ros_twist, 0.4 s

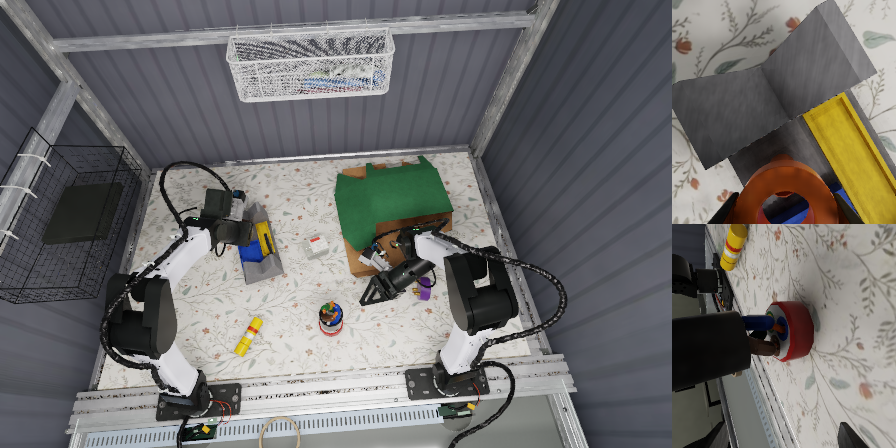R 198 -128 75, -35 79 -50, 31 -41 -86, 61. L 429 211 75, 46 -13 -88, -27 -96 0, 51. Camera -87 -37 962, 51 -2 -86, -7 -100 -1

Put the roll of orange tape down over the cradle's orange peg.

right_twist: {linear: {x: 0.000, y: 0.000, z: 0.000}, angular: {x: 0.00, y: 0.00, z: 0.00}}
right_gripper: {position: 0.060}
left_twist: {linear: {x: 0.005, y: -0.001, z: 0.001}, angular: {x: 0.00, y: 0.00, z: 0.00}}
left_gripper: {position: 0.047}
